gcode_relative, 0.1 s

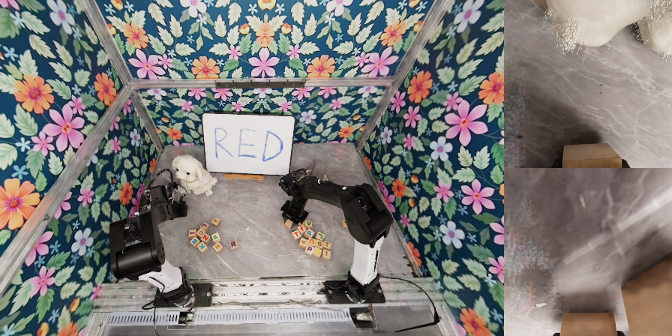R 261 -106 23, -19 14 -97, -62 -78 1, 29. L 338 374 27, 52 -10 -85, 4 -99 14, 31. Camera -100 61 875, 62 -1 -79, -2 -100 0

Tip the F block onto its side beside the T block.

T1 G91 G1 X0.0 Y0.0 Z0.0 A0.0 B0.0 C0.0 S0.0
T2 G91 G1 X-3.2 Y-7.9 Z12.4 A0.4 B-0.1 C0.0 S0.0
